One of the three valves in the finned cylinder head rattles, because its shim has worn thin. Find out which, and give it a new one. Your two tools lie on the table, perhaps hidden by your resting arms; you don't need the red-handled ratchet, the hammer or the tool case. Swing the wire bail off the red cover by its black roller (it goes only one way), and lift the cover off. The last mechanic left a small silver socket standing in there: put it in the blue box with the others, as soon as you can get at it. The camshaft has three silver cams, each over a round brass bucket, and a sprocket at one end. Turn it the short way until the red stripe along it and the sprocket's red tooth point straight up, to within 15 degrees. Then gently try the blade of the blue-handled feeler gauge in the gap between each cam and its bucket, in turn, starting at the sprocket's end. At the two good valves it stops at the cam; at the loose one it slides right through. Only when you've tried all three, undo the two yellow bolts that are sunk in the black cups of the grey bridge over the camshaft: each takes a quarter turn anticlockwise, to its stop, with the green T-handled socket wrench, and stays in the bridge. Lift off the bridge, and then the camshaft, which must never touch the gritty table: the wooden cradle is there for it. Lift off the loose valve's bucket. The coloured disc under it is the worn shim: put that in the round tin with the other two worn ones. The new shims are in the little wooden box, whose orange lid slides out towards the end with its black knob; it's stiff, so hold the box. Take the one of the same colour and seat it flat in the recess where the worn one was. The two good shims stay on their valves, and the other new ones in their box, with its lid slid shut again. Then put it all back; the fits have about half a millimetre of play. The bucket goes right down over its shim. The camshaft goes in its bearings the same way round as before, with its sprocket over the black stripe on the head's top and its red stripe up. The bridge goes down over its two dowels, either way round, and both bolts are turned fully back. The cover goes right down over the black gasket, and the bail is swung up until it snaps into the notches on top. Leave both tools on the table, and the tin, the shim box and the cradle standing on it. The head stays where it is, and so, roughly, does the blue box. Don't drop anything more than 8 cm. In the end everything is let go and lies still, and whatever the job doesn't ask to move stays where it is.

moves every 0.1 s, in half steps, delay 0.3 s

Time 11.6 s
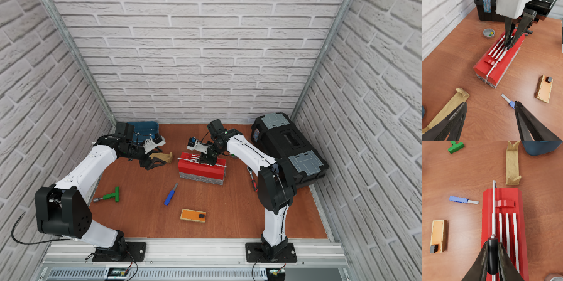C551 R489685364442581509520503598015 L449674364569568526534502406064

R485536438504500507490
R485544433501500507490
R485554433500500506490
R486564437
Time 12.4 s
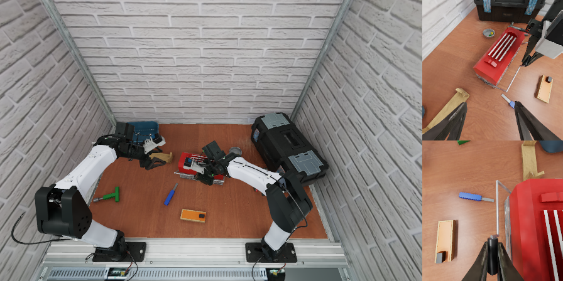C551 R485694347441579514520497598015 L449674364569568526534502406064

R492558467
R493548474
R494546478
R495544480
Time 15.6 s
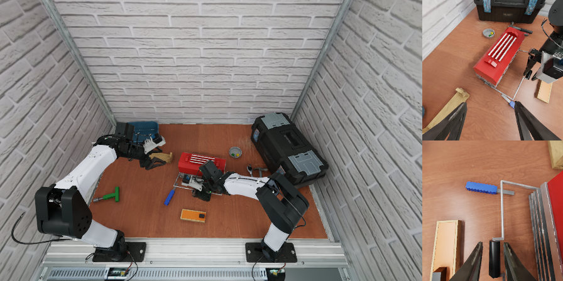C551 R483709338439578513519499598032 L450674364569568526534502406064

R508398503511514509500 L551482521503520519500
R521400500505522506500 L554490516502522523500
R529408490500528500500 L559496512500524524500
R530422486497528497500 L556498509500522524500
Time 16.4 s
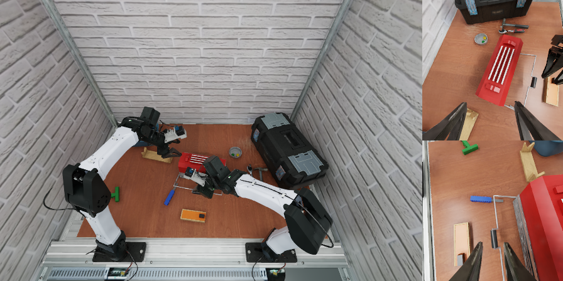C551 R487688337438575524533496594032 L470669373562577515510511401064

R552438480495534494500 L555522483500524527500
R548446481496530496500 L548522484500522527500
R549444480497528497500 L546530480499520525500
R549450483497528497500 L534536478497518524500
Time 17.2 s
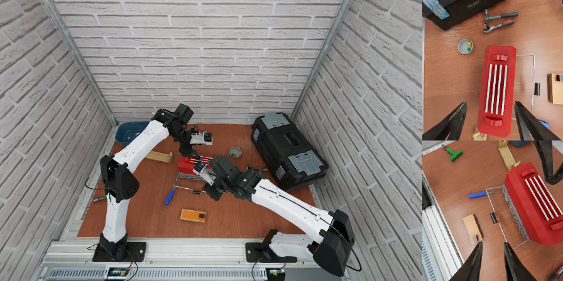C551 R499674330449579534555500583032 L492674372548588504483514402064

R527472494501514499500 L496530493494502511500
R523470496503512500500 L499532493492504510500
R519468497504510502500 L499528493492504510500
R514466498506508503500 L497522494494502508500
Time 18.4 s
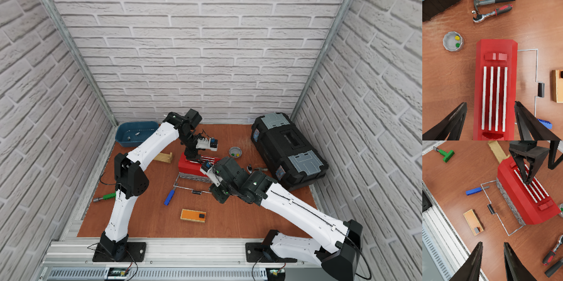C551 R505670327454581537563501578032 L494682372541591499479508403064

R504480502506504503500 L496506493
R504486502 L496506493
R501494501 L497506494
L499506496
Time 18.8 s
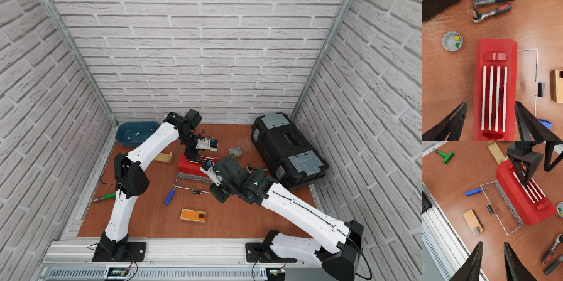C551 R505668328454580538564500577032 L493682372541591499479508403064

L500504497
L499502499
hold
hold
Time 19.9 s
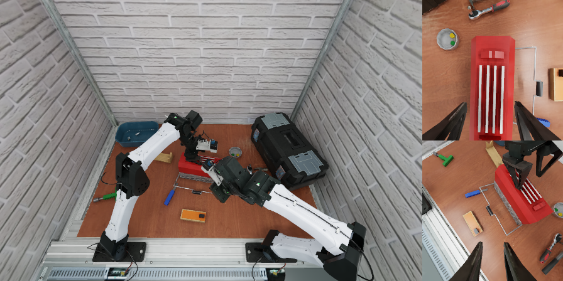C551 R505667328454579540565499576032 L493685370538592496478504403064

L504514504
L503514503499500501500
L503510503
L503508503
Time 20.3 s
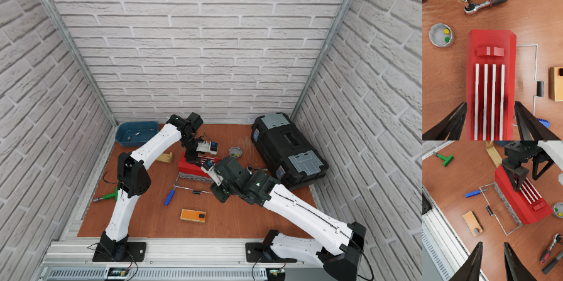C551 R505667328454579540565499576032 L493688371537593494478502402064

L504506504
L504502504
L504502504
L504500504
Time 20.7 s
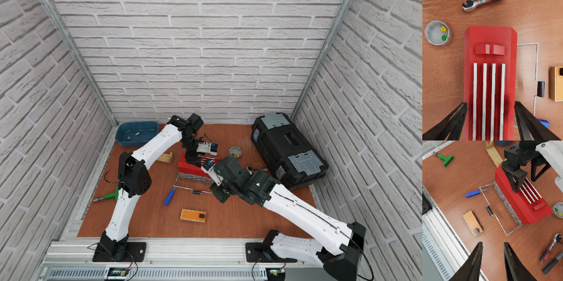C551 R505667328454579540565499576032 L492689370536593493478501402064

L504500504
L504500504
L504500504
L503500503
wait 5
L500496500
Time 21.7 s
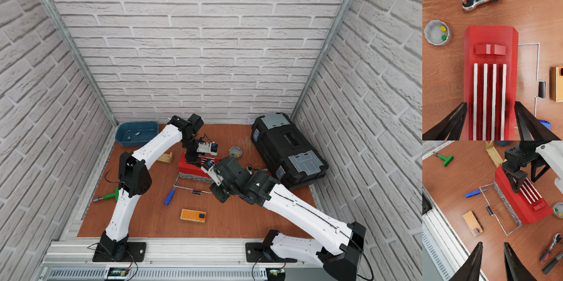C551 R505667328454579540565499576032 L493690371536593493478502402064

L500496500
L500496500500500500460
L500496500500500500460
L499498499499500501460
L497498500499500501460
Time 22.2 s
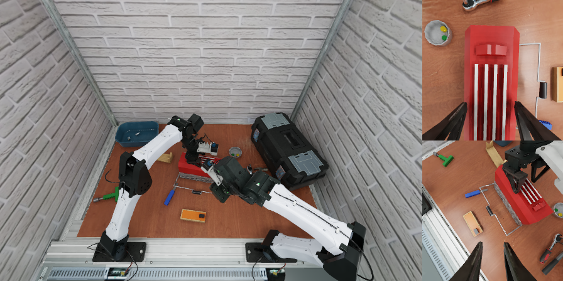C551 R505667328454579540565499576032 L493690371537593494478502402048

L497498500499500501460
L497498500499500501460
hold
hold
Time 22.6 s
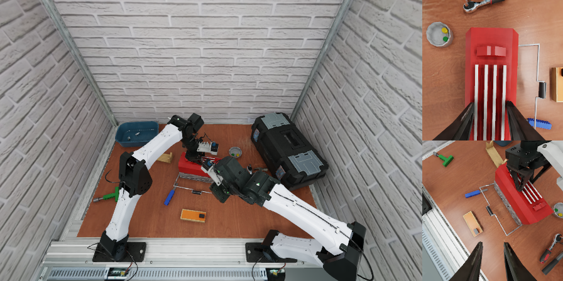C551 R505667328454579540565499576032 L493689371537593493478502402042

hold
hold
L497482500503500497490
L496464498507500496490
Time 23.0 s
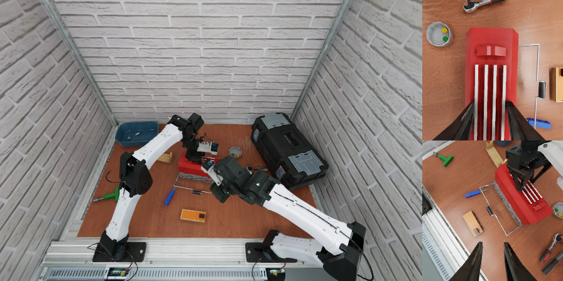C551 R505667328454579540565499576032 L493689371537593493478502402042

L497438497512500492490
L496414496518500490490
L492378491525500483490
L489344488531500478490
L492356488529500479490
L482372495528500480490
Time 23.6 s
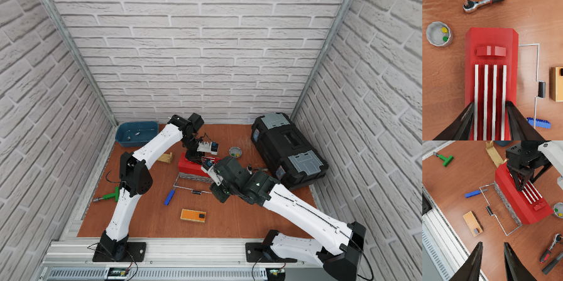C551 R505667328454579540565499576032 L493688371536593494478502402042

L470396506526502484490
L448412517523498487490
L426416526523492487490
L425420524522490488490
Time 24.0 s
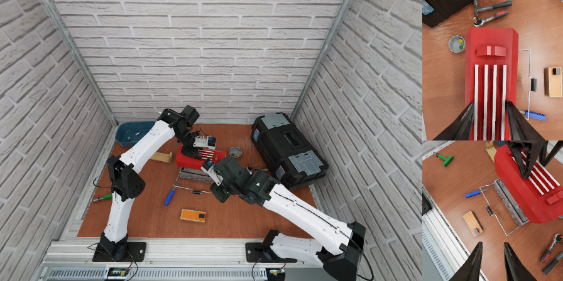C551 R505667328454579540565499576032 L491673369542591503477514404042

L425422522523492490490
L430426520525494489490
L424432520525496491490
L441438518523498490490
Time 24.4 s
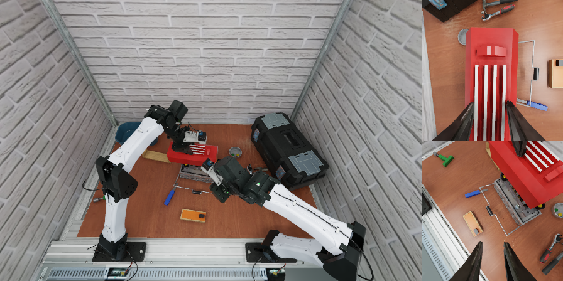C551 R505667328454579540565499576032 L479668374542590510483519403042

L440438519525498491490
L434444514523498493490
L423444516524496494490
L437444514525496491490
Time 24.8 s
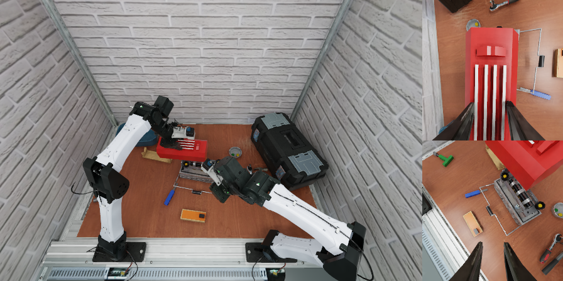C551 R505667328454579540565499576032 L468665377541590515486522403042

L437444514526496493490
L436448509526498493490
L426450510526498496490
L441450510524498494490
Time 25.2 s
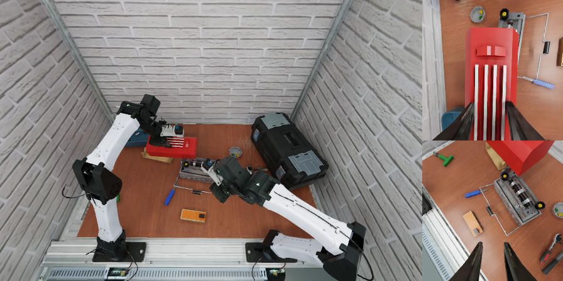C551 R505667328454579540565499576032 L455664379539590519490525404042

L439454510524498494490
L437462505523498496490
L440464503521498497490
L435474505519498497490
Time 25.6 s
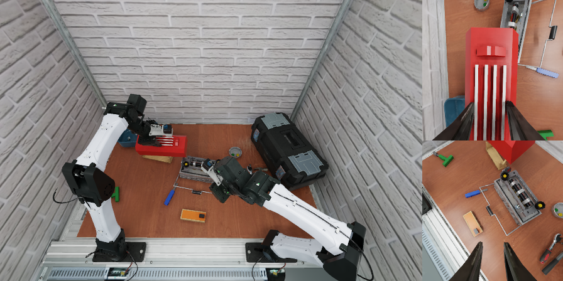C551 R505667328454579540565499576032 L443664381537590523493527404042

L434484508517498498490
L433498506513498499490
L456488505514500498490
L457492503513500496490
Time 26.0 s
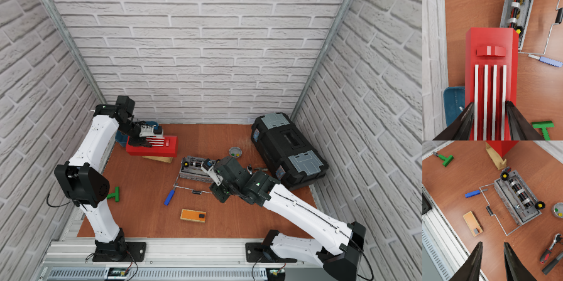C551 R505667328454579540565499576032 L431667381534591524495527404042

L453500502510500496490
L441512500507498496490
L450504502510498496490
L452508500507498496490
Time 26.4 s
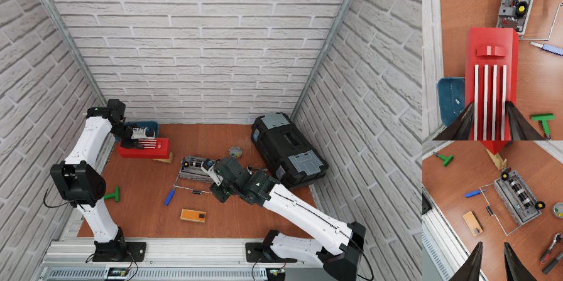C551 R505667328454579540565499576032 L422672381531592523497525403042

L455516498506498495490
L445524493503498494490
L454522493503498494490
L454524493502498493490
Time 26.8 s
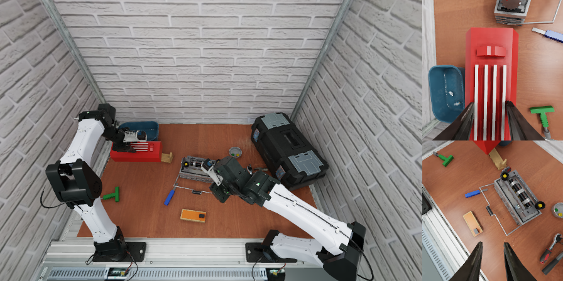C551 R505667328454579540565499576032 L412676379530593522500523403042

L457532491500498494490
L454538488499498493490
L453550481493498490490
L460552482492498488490
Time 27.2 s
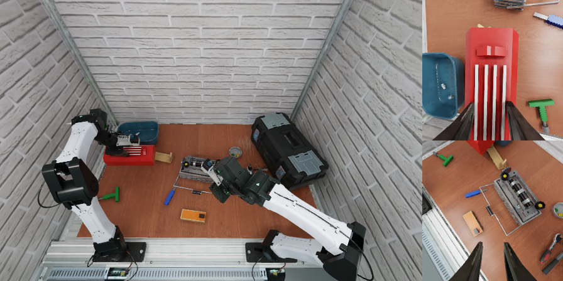C551 R505667328454579540565499576032 L403681378529594520502520402042

L472550484492500488490
L489528491498500489490
L503522494498500489490
L507520496498500489490
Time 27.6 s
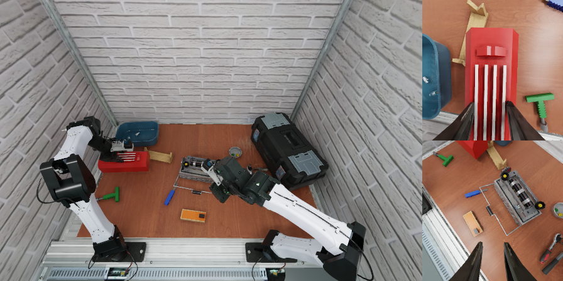C551 R505667328454579540565499576032 L393692374530595513506512401042

L509526495495500488490
L509526495495498488490
L510518493495498488490
L509510495498498489490
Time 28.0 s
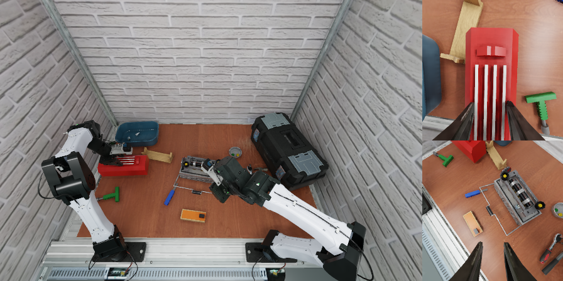C551 R505667328454579540565499576032 L392697373531595509505508400042

L509508495498498489490
L509508495498498489490
L509508495498496489490
L509506495499496490490
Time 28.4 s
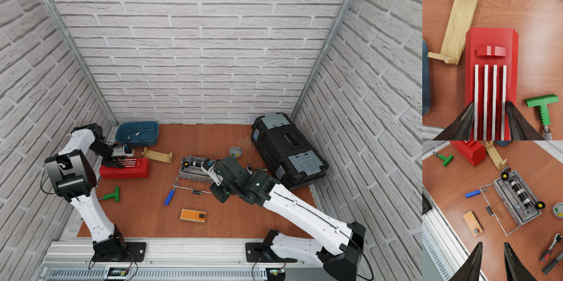C551 R505667328454579540565499576032 L392701373533594506505504400042

L509504495500498492490
L509502495499498493490
L509502495499498493490
L509502495499498493490
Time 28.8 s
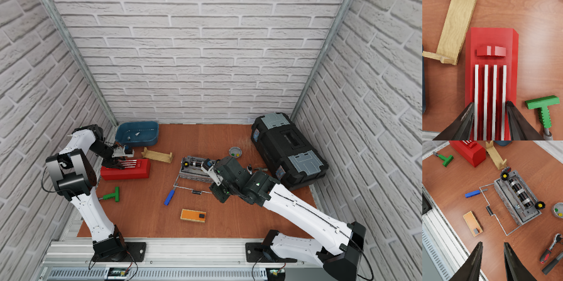C551 R505667328454579540565499576032 L393703373535594504505503400042

L509502495499498493490
L509502495499498493490
L507500493499498493490
L506500495
L504498496
L503498497
L503498497
L503498497
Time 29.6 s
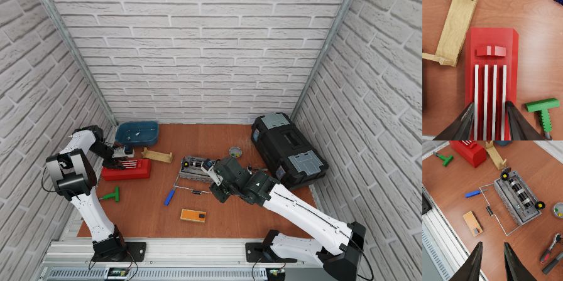C551 R505667328454579540565499576032 L393703372536593504506502400042

L501496499
L501496499
hold
L501496499
L501496499
L501496499
hold
R513502515500512500500 L501496499500500500519
R527506527497524500500 L501498499500500500519
R539512537497532500500 L500478500507500502518
R547514544496536498500 L496462504512500508500
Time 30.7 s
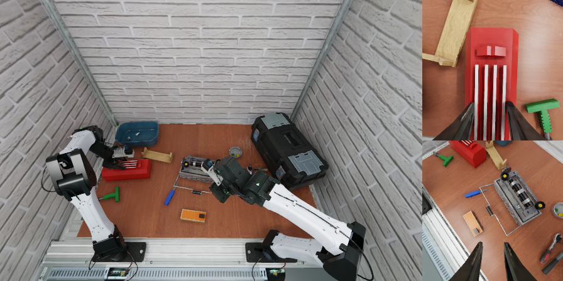C551 R505667328454579540565499576032 L393703372537593504506502400042

R557518548497542497500 L503436516522498515500
R564516553497550497500 L514418525530498524500
R549514539499538499500 L512436522524498521500
R549512537497540500505 L526452535524492527500
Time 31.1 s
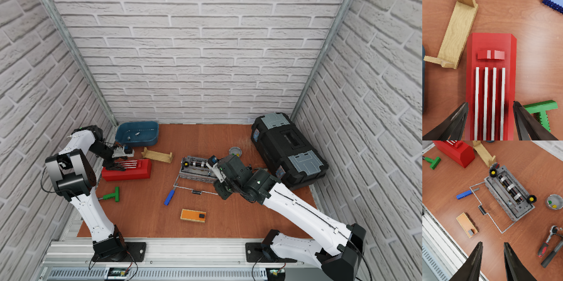C551 R511669333461580545576500565032 L394700372538592507507505400060

R553512535499542501505 L532468547524484532500
R549508534500540500500 L526478547522482531500
R544508528500534500500 L531462553531478531494
R538504525500530500500 L528452558537472529494
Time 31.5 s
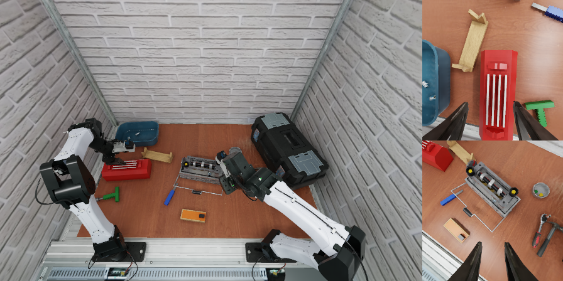C551 R518672338470581550586500552036 L399690374533593517507515401060

R534506520500526500500 L520456555535472527500
R534506520501526499500 L532460563537468523500
R534508517501524499500 L540468566537464520500
R529504517501522499500 L529476560532468517500
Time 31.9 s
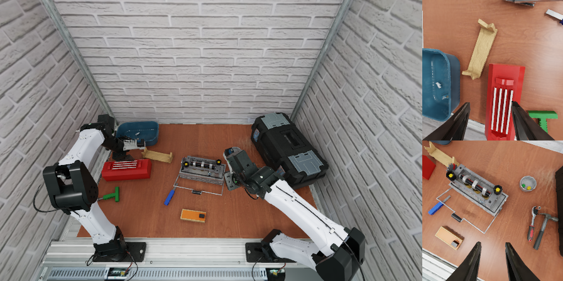C551 R525673342479582554593500537037 L410685378522594528512526404055

R529502517501520499500 L536474561535466512494
R528502516500520500500 L541472563539464508494
R530502516500520500500 L551470562544460507500
R532502514501522499500 L568462560547462501500
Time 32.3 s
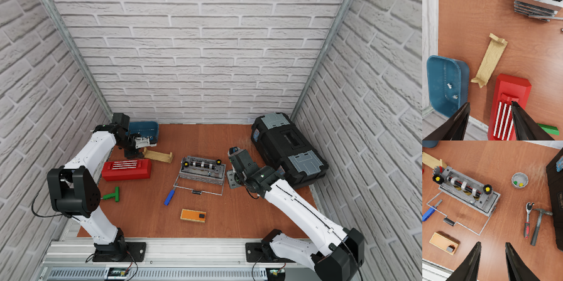C551 R528674344484582555596500529037 L420685382514592537519534408052

R532504514501520499500 L569454559551460497500
R530506513501520499500 L558450558551460494500
R533506513501520499500 L558444553552458489495
R532504514501520499500 L562440551553458484495
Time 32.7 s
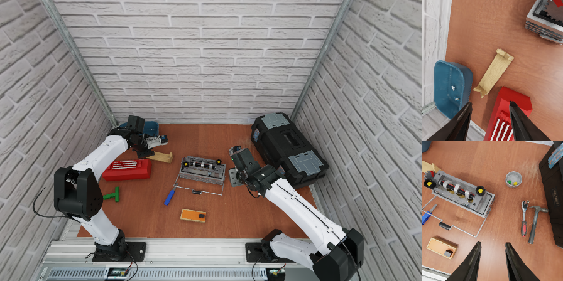C551 R531674346488582556598500522037 L432686385509588547529542414049

R530502513501520499500 L556440544550460484500
R529502511501520499500 L562434539552462477500
R529502511501520499500 L562430533554460473500
R528502510501518499500 L552430531549464474500
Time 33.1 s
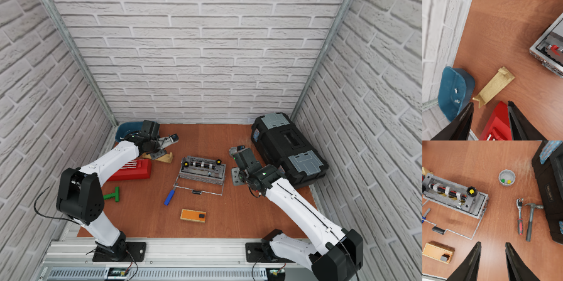C551 R535676347492582556599500514037 L445686386507581558541550424045

R528504510501518499500 L560426524550464469495
R529504509501518499500 L561424520550464463495
R526504508501516499500 L549430518546466467500
R526502508501516499505 L556430511546468461500
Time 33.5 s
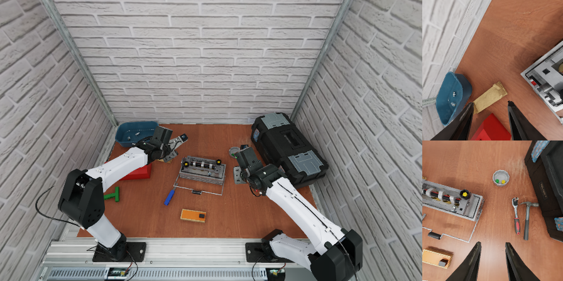C551 R538676348495582557600500508037 L456684385508574567553554435043

R526502508501516499505 L559430506546466459500
R525502507501516499500 L549434507543468461500
R524502508500514497500 L555438499540468458495
R522502507500514497500 L555442496541466453495
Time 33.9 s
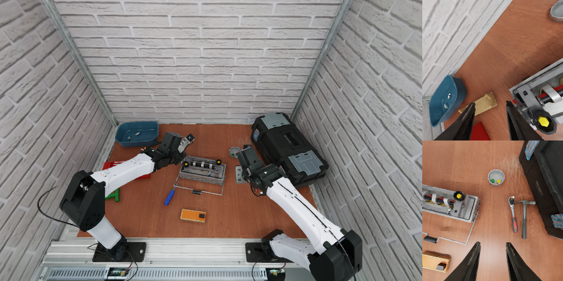C551 R540676348498582557600500503041 L466683382511566575566552445040

R522502507500512497500 L548450497538468455500
R521500505503512497500 L553456487535470452500
R521500505503512497500 L553462484532468449500
R520500504503512497500 L545466487531470453500
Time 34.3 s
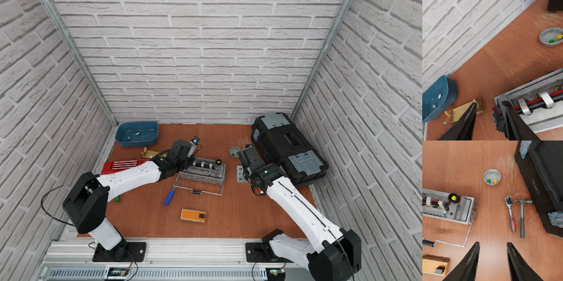C551 R542677349500583556600500499041 L476682378514558580575546453036

R521498505501512499500 L548474478528470450495
R521498505501512499500 L545478473528470448495
R521498505501512499500 L537478478527470452500
R518498505501510499500 L537478469524472449500
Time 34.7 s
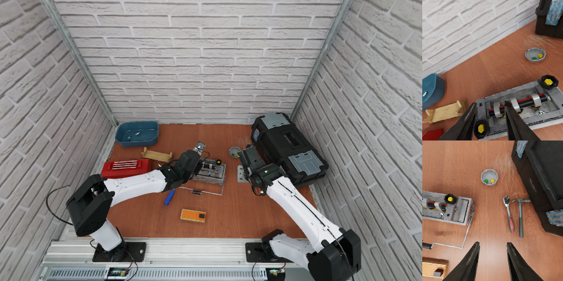C551 R543678349502583556600499497041 L486683371519550585586534461034

R518498505501510499500 L536476465524470443500
R517498504501508499500 L524474473522472450500
R514498504501508499500 L524488470519474453500
R513498502503508497500 L520498468517474453500
